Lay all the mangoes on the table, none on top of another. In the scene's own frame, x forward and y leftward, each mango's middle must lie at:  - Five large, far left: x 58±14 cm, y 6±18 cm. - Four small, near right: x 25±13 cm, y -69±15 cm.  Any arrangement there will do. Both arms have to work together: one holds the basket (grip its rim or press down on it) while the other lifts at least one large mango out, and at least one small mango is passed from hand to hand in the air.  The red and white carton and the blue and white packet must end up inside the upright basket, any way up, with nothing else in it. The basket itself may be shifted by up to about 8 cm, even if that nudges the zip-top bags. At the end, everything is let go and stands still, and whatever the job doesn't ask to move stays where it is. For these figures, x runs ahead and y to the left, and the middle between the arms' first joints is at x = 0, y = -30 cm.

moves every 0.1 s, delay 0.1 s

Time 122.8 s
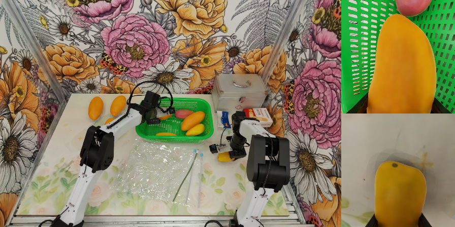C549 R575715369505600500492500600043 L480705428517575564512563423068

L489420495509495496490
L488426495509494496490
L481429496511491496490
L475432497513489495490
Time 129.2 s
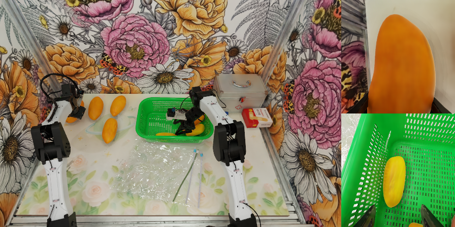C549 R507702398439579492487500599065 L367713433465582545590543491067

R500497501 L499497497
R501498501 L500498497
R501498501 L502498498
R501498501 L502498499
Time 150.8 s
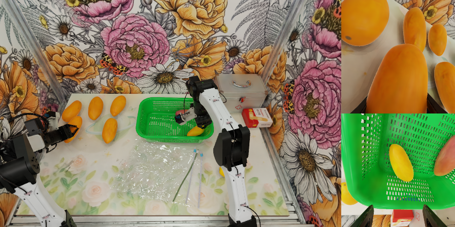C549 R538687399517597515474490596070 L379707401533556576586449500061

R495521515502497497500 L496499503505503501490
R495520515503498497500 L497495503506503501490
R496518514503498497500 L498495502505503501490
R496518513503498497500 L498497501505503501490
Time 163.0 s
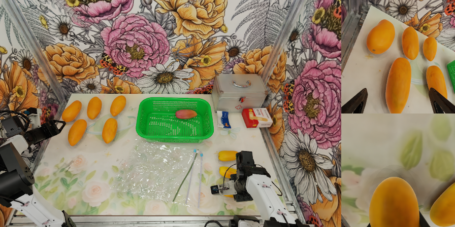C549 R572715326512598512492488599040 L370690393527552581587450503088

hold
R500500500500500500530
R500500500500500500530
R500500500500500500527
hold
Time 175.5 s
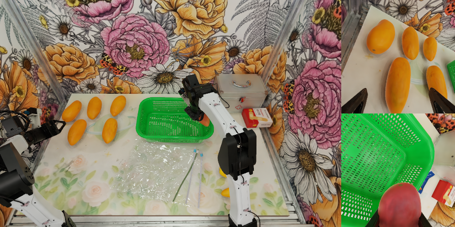C549 R536679404518590538580464547043 L369690393527552581587450503089

R544473480504532504490
R545475480504531503490
R546478479503531502490
R547482479502530502490
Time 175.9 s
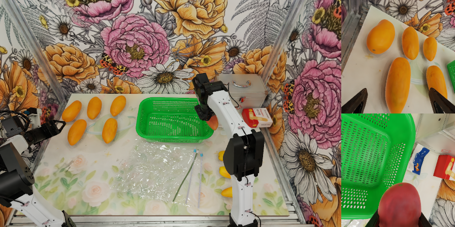C549 R548677399524592530592468523043 L369690393527552581587450503089

R548484479502530501490
R547486478502530500490
R546488477502530500490
R544490476502529500490
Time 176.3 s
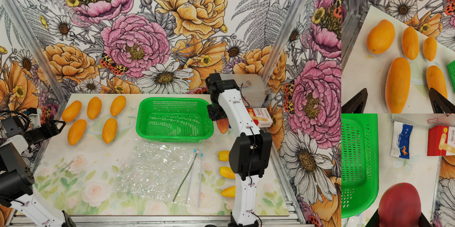C549 R561677393529594519596471497043 L369690393527552581587450503089

R543491476502529500490
R541492476502529500490
R539493476502529500490
R536496475502529500490
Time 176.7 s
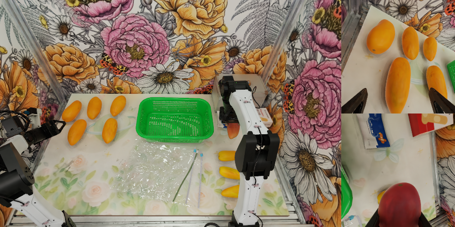C549 R572679388531595509593473474043 L369690393527552581587450503089

R534498474502529501490
R531500473502529502490
R528501473502528502490
R525502474502528502490
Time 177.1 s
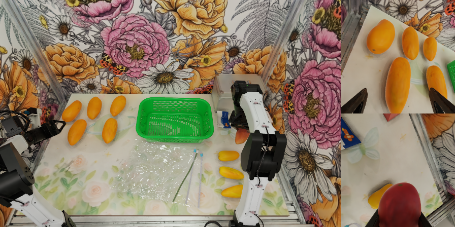C549 R584684380529596497581474447043 L369690393527552581587450503089

R523503474502528503490
R521505474502528503490
R520507473501528503490
R517508474501528503490
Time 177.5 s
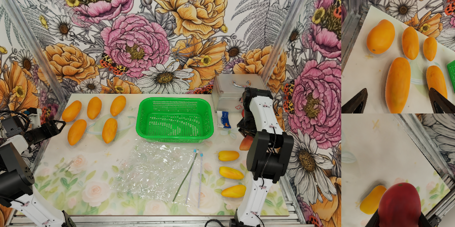C549 R591690372522597486564475428043 L369690393527552581587450503089

R516509476501527503490
R515511477500527503490
R515512477499527502490
R515515477498527501490
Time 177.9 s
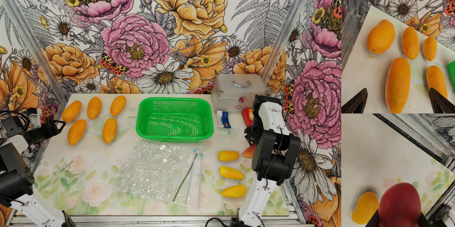C549 R596696364511597477544475414043 L369690393527552581587450503089

R515519477497527501490
R514522477495526501490
R513523480495524500490
R511521485494519500490
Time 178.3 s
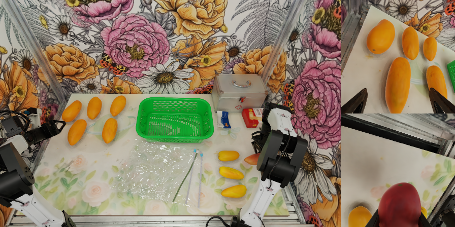C549 R600702358502596473524473407043 L369690393527552581587450503089

R508520488495515499490
R507517491495511499490
R506515491496509499490
R506513492496508499490
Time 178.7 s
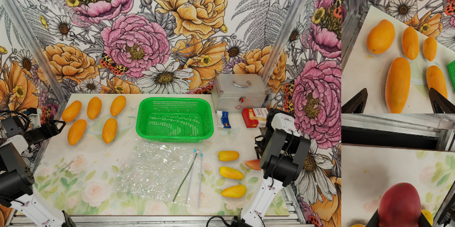C549 R603708354497595469511469405043 L369690393527552581587450503089

R505512492496507499490
R504508494496505498490
R503508495496503498490
R503508495496503498490
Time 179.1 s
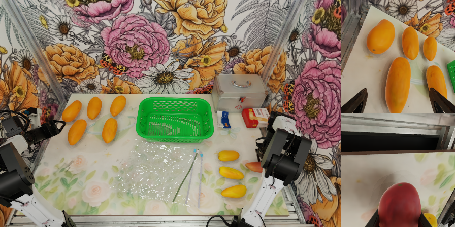C549 R604711353495595468505468405043 L369690393527552581587450503089

R503509494496503499490
R503509494496502499490
R503507494497502499490
R502504495497502499490
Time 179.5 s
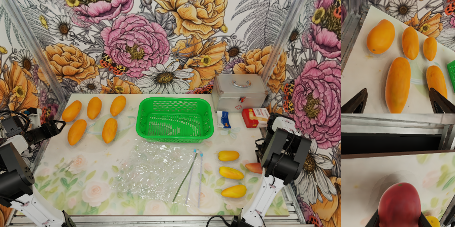C549 R604714353494594467504467406043 L369690393527552581587450503089

R502502495497501499490
R502501496497501498490
R502501495497501498490
R502501495497501499490
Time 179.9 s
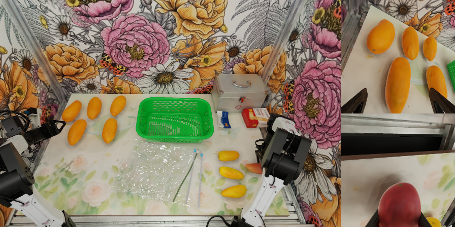C549 R604714353494594468503468405043 L369690393527552581587450503089

R502501495497501499490
R502500496497500499490
R502499496
R502498497
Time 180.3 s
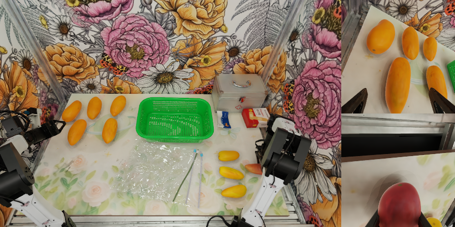C549 R604715352494594466502467406043 L369690393527552581587450503089

R501498498
R501498498
hold
hold
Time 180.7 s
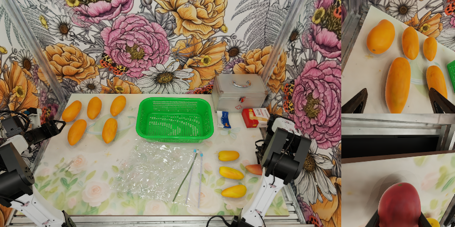C549 R604714352495593465502465406043 L369690393527552581587450503089

hold
R500499502
R500499502
R501499502
R501499502
hold
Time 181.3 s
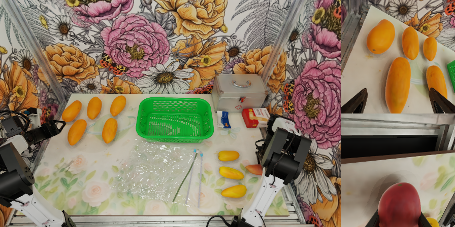C549 R604714351495593465502465406043 L369690393527552581587450503089

hold
hold
hold
R500501500500500500523
R499500500500500500523
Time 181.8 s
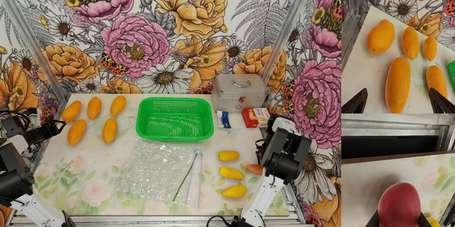C549 R604714352495593465502465406044 L369690393527552581587450503089

R499500500500500500521
hold
R498483504503495499500
R497465507506491497500
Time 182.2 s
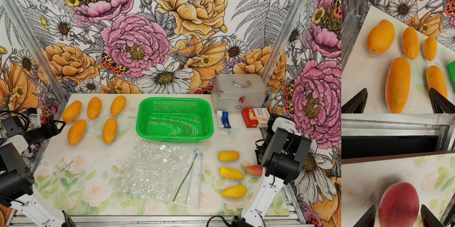C549 R604714352495593465502465406065 L369690393527552581587450503089

R495458508510485495500
R494454508514480492500
R491459509516476492500
R490470510515475492500
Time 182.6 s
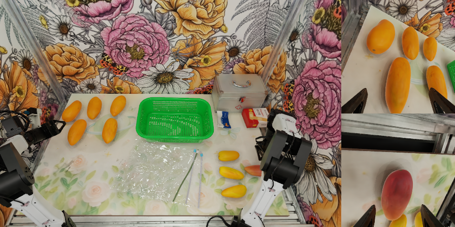C549 R602702353504597474515474405065 L369690393527552581587450503089

R490482518515475492505
R490487527516475493505
R488489536518475493509
R488488542520475493507
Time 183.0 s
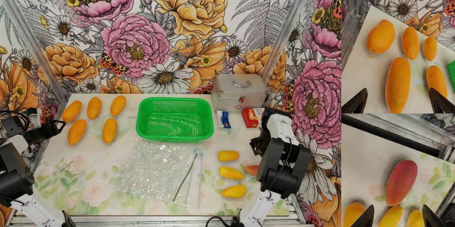C549 R599699357512598485534482408071 L369690393527552581587450503089

R486489546521475493511
R485489549521475493508
R484490552521475493511
R483490554521475494507
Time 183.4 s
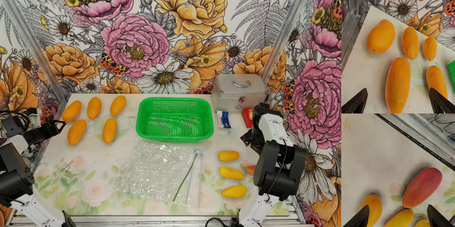C549 R593698368518598503558492419086 L369690393527552581587450503089

R483490554522475494500
R482490554522475495500
R481491553522474496500
R480490553522473496500
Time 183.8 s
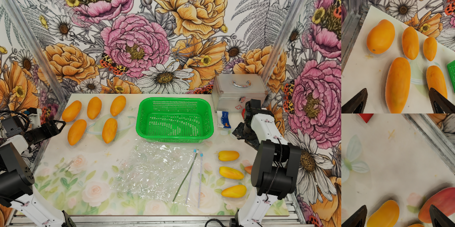C549 R589699379520596518573498431089 L369690393527552581587450503089

R479491552522473496500
R479492550521472496500
R478493549521472495500
R478493549522472495500
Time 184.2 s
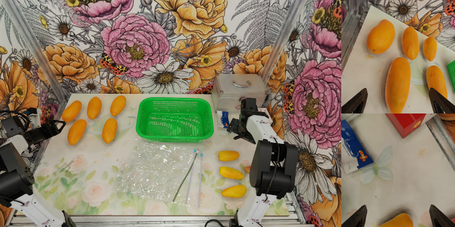C549 R583698391516591538588504454089 L369690393527552581587450503089

R478496549522472495500
R477497549522472495500
R478498550522473494500
R479497548521476494500
